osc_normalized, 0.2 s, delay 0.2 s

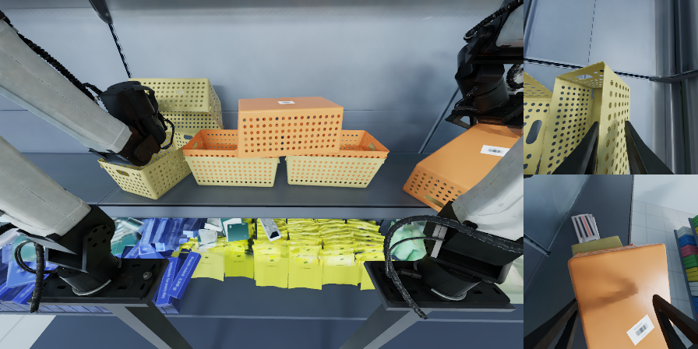R 269 -573 201, 1 -74 -67, -97 -16 16, 94. L 364 357 238, 83 54 15, -23 8 97, 33. Camera -156 2 351, 83 2 -56, 1 -100 -1

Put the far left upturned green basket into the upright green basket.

[-0.026, 0.074, 0.099, 0.009, 0.027, -0.001, -1.00, 0.057, -0.018, 0.035, 0.005, -0.026, 0.085, 0.77]
